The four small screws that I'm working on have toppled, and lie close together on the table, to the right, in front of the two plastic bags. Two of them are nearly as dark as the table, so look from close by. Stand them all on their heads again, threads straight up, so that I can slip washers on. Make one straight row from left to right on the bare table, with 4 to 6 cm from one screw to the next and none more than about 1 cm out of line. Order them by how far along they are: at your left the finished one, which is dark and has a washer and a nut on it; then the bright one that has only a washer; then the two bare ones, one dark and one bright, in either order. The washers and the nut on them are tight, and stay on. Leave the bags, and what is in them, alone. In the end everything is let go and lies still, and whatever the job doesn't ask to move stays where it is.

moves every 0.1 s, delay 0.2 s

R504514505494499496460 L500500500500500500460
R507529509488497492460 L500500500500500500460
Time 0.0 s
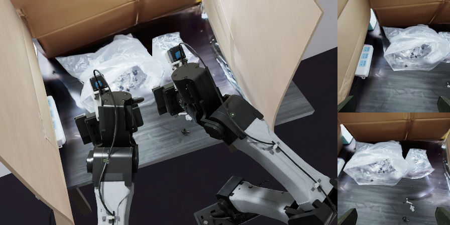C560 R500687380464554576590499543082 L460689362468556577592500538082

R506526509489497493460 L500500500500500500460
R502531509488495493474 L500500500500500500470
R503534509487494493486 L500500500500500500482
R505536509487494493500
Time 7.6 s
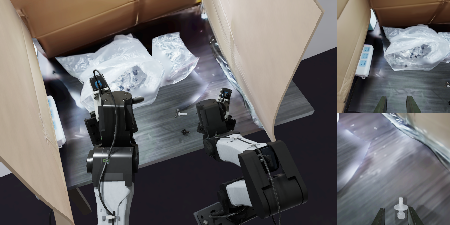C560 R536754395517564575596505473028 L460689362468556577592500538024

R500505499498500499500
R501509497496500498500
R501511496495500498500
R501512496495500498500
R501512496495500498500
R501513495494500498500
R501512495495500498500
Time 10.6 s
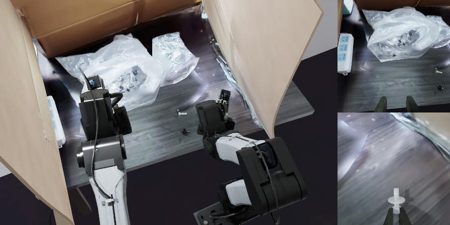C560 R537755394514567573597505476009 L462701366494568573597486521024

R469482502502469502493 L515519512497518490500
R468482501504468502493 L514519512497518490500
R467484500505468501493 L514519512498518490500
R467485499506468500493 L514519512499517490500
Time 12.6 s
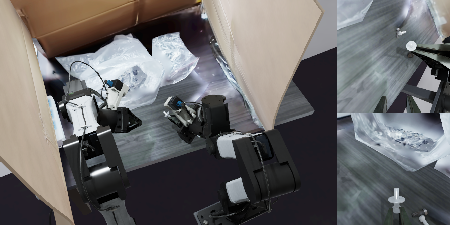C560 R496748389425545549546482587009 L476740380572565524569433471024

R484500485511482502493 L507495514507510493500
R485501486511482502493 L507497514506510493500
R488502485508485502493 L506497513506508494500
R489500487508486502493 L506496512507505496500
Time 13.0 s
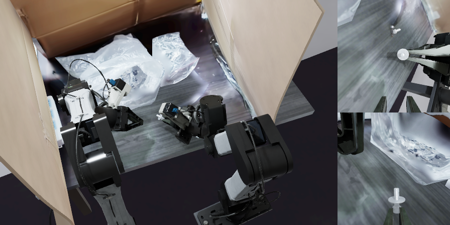C560 R493749388419541543535475590009 L478741381578561518563429467024

R489499488509485503493 L507495512508503497500
R488500489510484503493 L508496512507502498500
R489499490510486503493 L508497510506501498500
R492495492508489503493 L507497507504501497500
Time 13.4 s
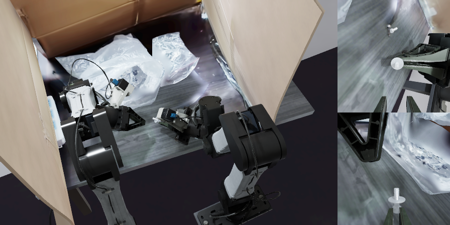C560 R490750386415537537526469591009 L479742382579559516560429463024

R494493494506492502493 L505496504502500496500
R495493495505494502493 L504496503501500496500
R496493497504495502493 L504496503501500497500
R496493497504495502493 L504497504502500497500
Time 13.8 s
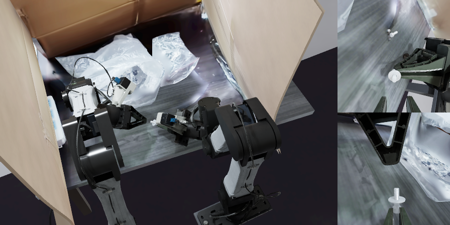C560 R489751385412535533521465591009 L480742383579559517560430461024

R497494497503496502493 L504497503
R498496499502498501493 L503498502
R499497500 L501499502
hold
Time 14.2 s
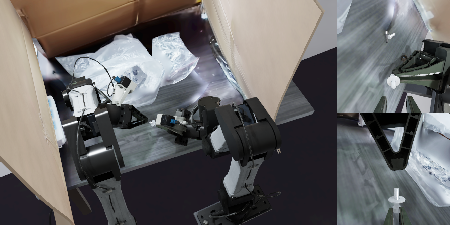C560 R488750384411533531518463591009 L481741383580557518559429460024

hold
hold
hold
hold
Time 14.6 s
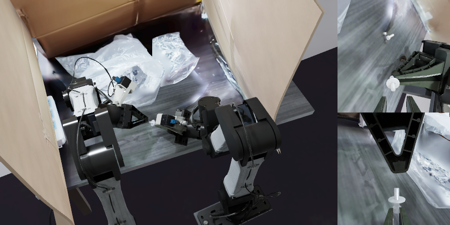C560 R488749384411533531518463591009 L481741384581556518558429460024

L502504502499500503500
L504507502498501506500
L504507501497501505500
L503507499496501506500
L501508500496500506500
L503509500496501507500
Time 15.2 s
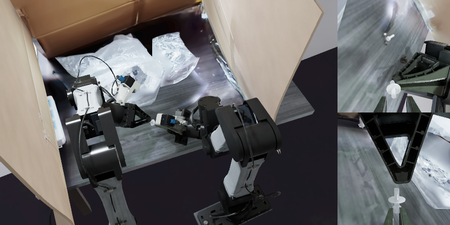C560 R488749384411532531518463591009 L483742384579559516559430460024

L503508500496501507500
L502508500497500507500
L501507501497500507500
L499505500497500505500
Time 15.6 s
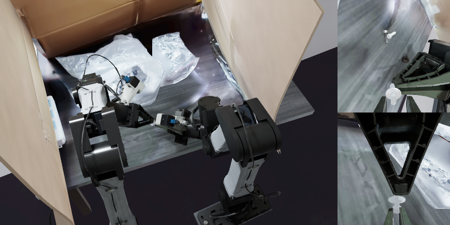C560 R488749384411532531518463591009 L485744385577563513562432460024

L498504499497500504500
L497503500499499503500
L496502501499499503500
L497501500
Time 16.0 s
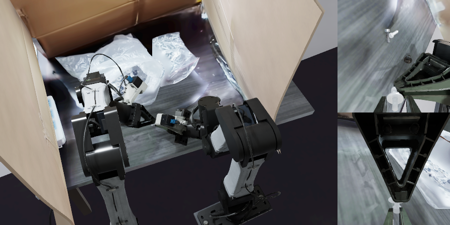C560 R488749384411532531518463591009 L486746384576564512563433461024

L497501500
L497500500
L498499501
L499499501
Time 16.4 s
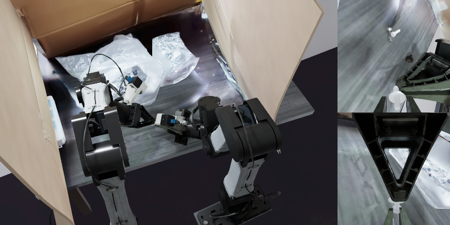C560 R488749384411533531518463591009 L485746384574566511565434462024

L499498501
L500498501
L500498501
L500498501
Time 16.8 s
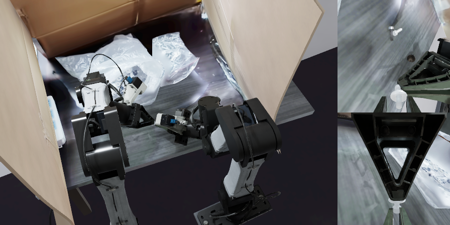C560 R488749384411533531518463591009 L485746385574566512565434463024

L500498501
L500498501
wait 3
L500499500501500500476
L500499500501500500476
L500499499500500500494
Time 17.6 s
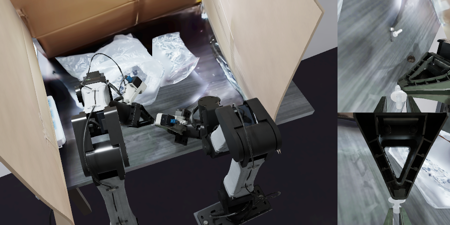C560 R488749384411533531518463591009 L485746385574566512565434463007

hold
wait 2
R500500499500499500529
R500500499500499500529
R500500500500500500518
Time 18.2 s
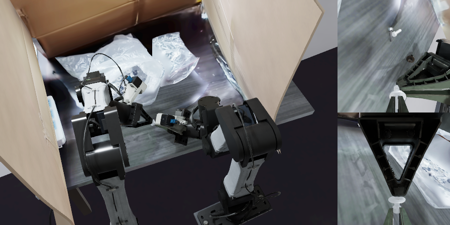C560 R488749384411533531518463591017 L485746385574566511565434463005

hold
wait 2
R506498499 L496497499
R512496497 L492494499
R517494495 L489489499
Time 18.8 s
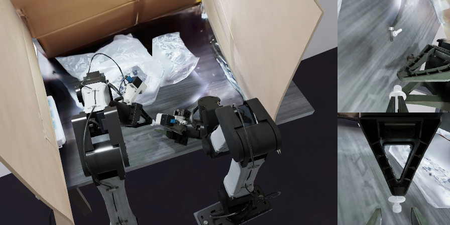C560 R489749384411533531518464592036 L485746384574566511565434463005

R520493493 L483486501
R515496491500498494500 L482487500503501506496
R511499491498497486500 L483490498503501511496
R509495499501497482500 L482492494502501516496
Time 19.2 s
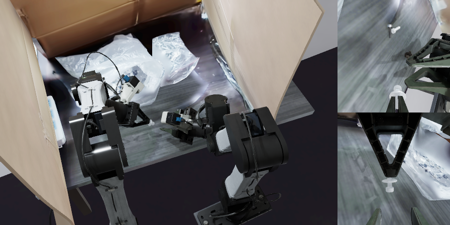C560 R494748381413539528517471594036 L481743383573568511566435464005

R510491511505499479500 L479492491501501518496
R513496513504500477500 L477496488499500518496
R513499513503499476500 L476500485497499519496
R514501513502499475500 L475503482497498519496
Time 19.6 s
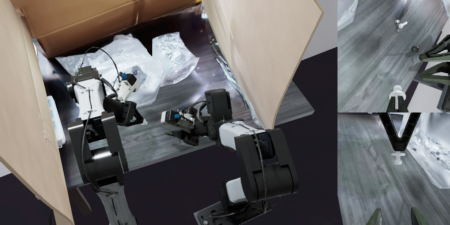C560 R497746380422558523510475596036 L476740381560579512576448461005

R515502514502499475500 L475505479496498519496
R516505513501499474500 L475509476494497518496
R516509512499499474500 L475512476494497518496
R517512511497500473500 L476514476494497518496
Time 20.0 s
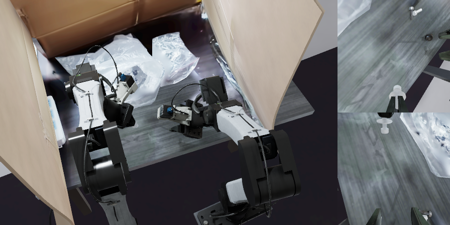C560 R500745382436574521504476597036 L471739378546588512583461461005

R517513511496500473500 L477514476494497519496
R517514510496500473500 L478515477495497519496
R516515510496500474500 L479516477495498519496
R515516507496500474500 L481519479494498519496
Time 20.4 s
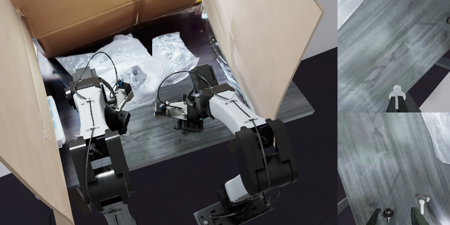C560 R504746384456589515497482598036 L465741372529595511590477463005

R514516505495501474500 L483520480494498519496
R512513504497501480500 L489517485494498514496
R511512505497502481500 L492516486494498514496
R510511503496502481500 L493517490495498514496
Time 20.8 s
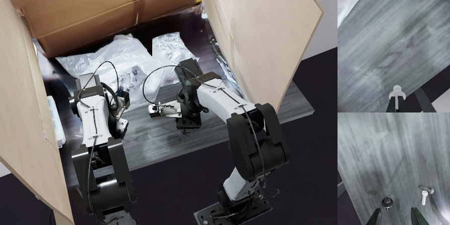C560 R506750385479597510492488599036 L460745368511599509593493464005

R507511502496502483500 L495516489495498512496
R507512502498502488500 L495515490496497508496
R507511501499502492500 L495514491497497505496
R507512500499502495500 L497514491497498503496
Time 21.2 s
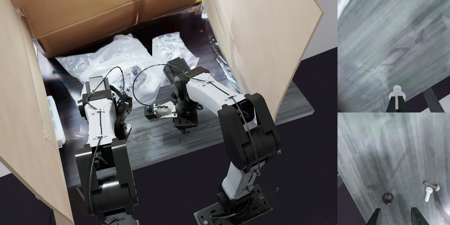C560 R507751385492599507491492599036 L459748367502600508593501464005

R506513498499501496500 L499514491496499502496
R505516496498501496500 L499515492496499502496
R506516495497500496500 L500513492496499502496
R507516493496500495500 L500512491496499501496
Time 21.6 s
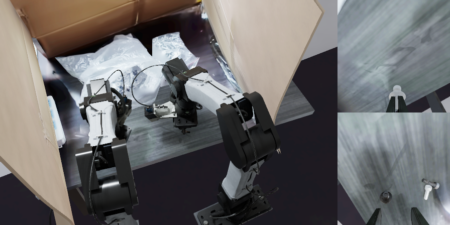C560 R508751387493599509492490599036 L458750368500600509594503465005

R507515493496500496500 L501511491496499501496
R507514493497500496500 L500511492496499501496
R506514493497500496500 L500510492496499501496
R506514493497500496500 L500510492496499501496
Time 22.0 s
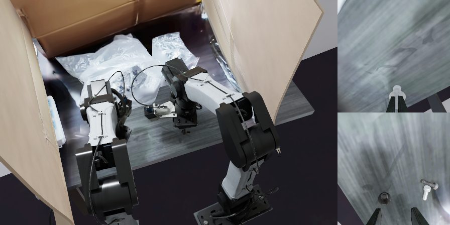C560 R508752386493599509492491599036 L458751367500600509594503465005

R505511494497500496500 L501508493496499501496
R503507497 L500506496
R501503499 L500505498
L500504498
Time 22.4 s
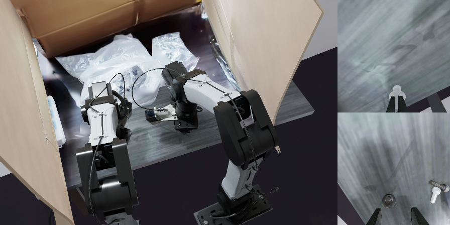C560 R509755385497600506492494599036 L458752366498600507594504466005

L500504498
L500502498
hold
hold
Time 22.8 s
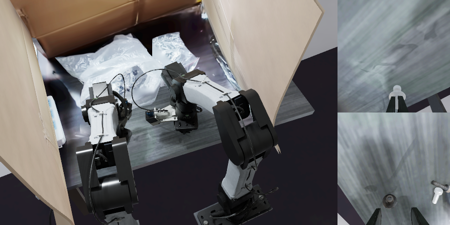C560 R509755385497600506492494599036 L458753365498600505594503466005

hold
R500504499498500500500 L501505498498500499496
R500508498 L501510497496500499496
R500508497497500500500 L501511497496500498496
R500507497496500500500 L501509497497500499496
R500507497496500500500 L501506498498500499496
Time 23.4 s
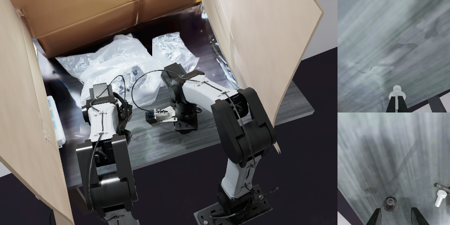C560 R510758384498600504492496600036 L458756364499600501594501466005

R500507497496500500500 L501505499498500499496
R500505498497500500500 L501506499498500499496
R500504498 L501507499497500499496
R499503499 L501507499
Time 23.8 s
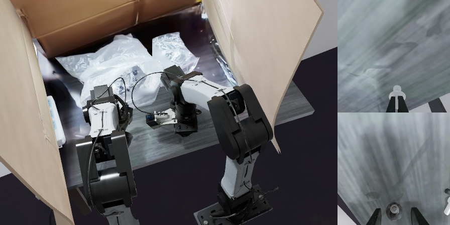C560 R510760383500600501492499600036 L458757364500600500594500466005

L501507499
L501507499
L501507499
L501507499
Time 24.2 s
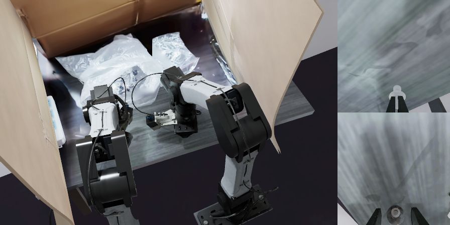C560 R510761383500600500492500600036 L458757364500600499594500466005

L501507499
L501507499
L501507499
L501507499
L501507499
L501507499
L501507499
L501507499
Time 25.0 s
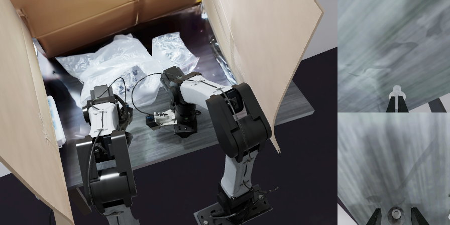C560 R510761383499600499492501600036 L458757364500600499594500466005

R500500500499500499464 L501503499
R500499500499500499464 L501500499
R500499500500500500483 L500500500498500499532
R500499501500500500483 L500500501499500499532
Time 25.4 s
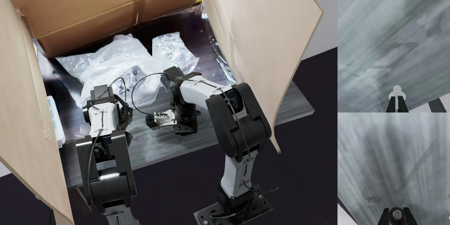C560 R510761383499600499492501600018 L458757364500600499594500466005

R500499501500500500483 L500499502500500499520
L500497504
L500497504
L499496504
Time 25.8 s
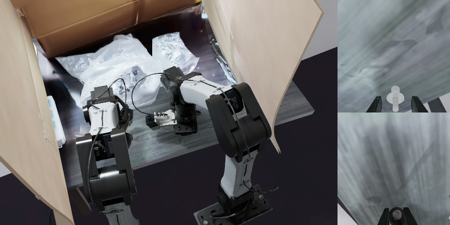C560 R509761383499600499492500600018 L459758363500600496594498466035

R498488505504500502490 L499487507505500500500
R496477508509500504490 L499478509508501501500
R496473509504506505490 L498468512513501502500
R496472509498513505490 L498458515517501503500
R494476509493519505490 L498463513517498499488
R492481509491523504490 L498473509514495493488
R491486505488524504490 L500482505512493489494
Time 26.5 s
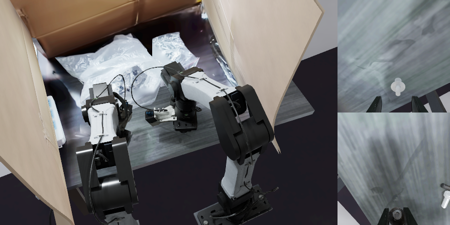C560 R509754384497600495502505600018 L458749365499600509594504467027

R489486505488524504490 L501485504512492487500
R487486506488525504490 L505485504512492486500
R485486505488525504490 L507486501511492484500
R484487504488525504490 L508487501511492484500
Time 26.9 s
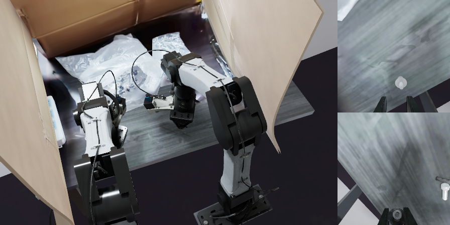C560 R506750384493598480523521595018 L457746366509598518597496474024

R484487504487526504490 L509486502512492484500
R483487504487526504490 L510486502512492484500
R482487504487526504490 L511485502511492484500
R481488503486525503490 L511485502511491483500
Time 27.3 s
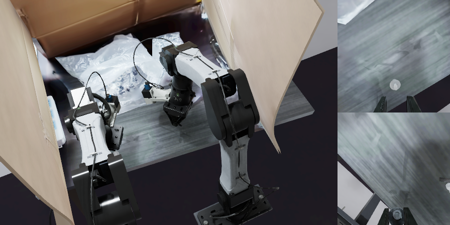C560 R502748384487594470541533585018 L458744367519594528597486481024

R480488503486525503490 L511485502512491483500
R480489503486526503490 L512485502512491483500
R480488502486526503490 L513485502511492483500
R480488502485526504490 L513485502511492483500
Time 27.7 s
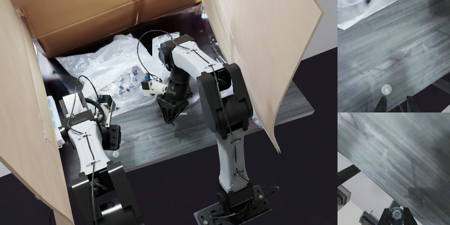C560 R496745384477588458560547565018 L461741368530586540595472489024

R480489502485526504490 L512485502511491483500
R480489502484526503490 L512485501510491483500
R479489502484525503490 L513485501510492483500
R479489502484525503490 L513486502510492483500
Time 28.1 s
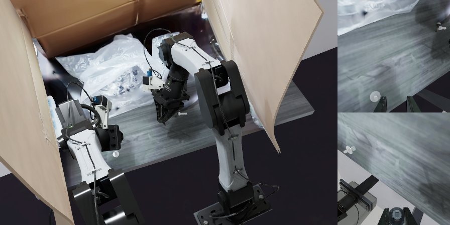C560 R490744383465581452572556542018 L463738369538577551591460493024

R479489502484525503490 L513487501510492483500
R480489503484526503490 L512487501510491482500
R480491503483526503490 L512488501509491482500
R480493500482526503490 L512489501508492482500
